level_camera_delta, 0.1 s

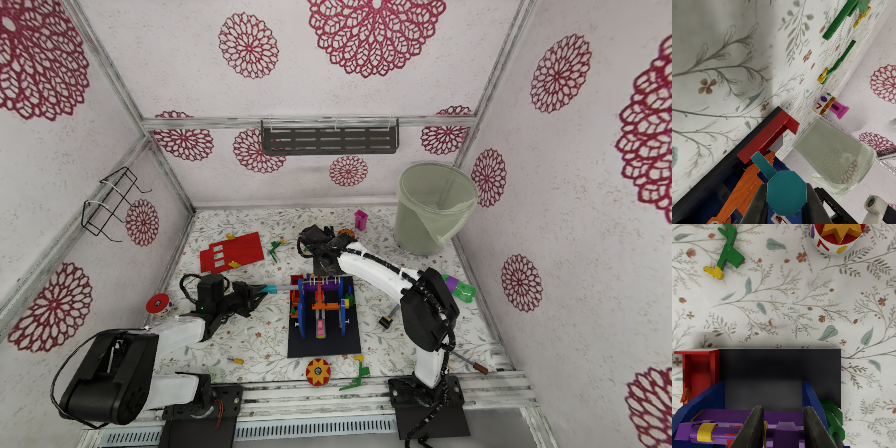R -15 742 457, -3 91 42, 100 0 6, 27. L -237 803 404, 60 50 62, -5 -75 66, 20. Camera 884, 0 76 65, 100 0 0

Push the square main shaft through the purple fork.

R500500500500500500501 L516499502501501500480
